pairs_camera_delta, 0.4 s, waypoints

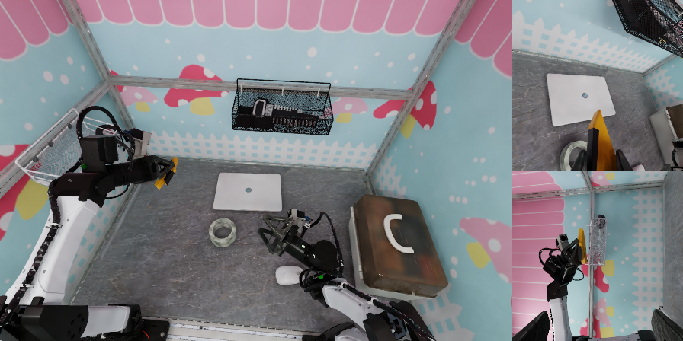R 24 164 687, -83 -51 24, -17 63 76, 84. L -263 -14 686, 57 -18 80, 79 -15 -59, 23. Camera 874, 1 -67 -74

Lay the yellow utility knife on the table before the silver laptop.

R: grip=+1 | L: position x=+71 y=-2 z=-11 rotation rx=-1.0 ry=+18.9 rz=-14.4 grip=-23
